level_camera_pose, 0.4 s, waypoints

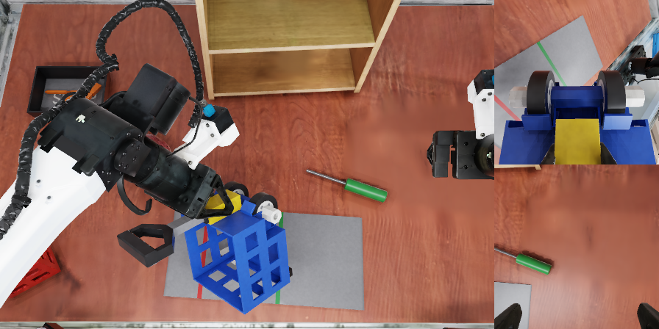R 333 644 279, 0 91 42, 100 0 1, 93. L -39 625 190, 59 79 -13, 66 -58 -48, 30. Camera 855, 0 93 37, 100 0 0
R583661320500591542600500501093 L490656297559579487566442452030

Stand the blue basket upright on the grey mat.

R583661319500591542600500501094 L490652297565575485574434489000
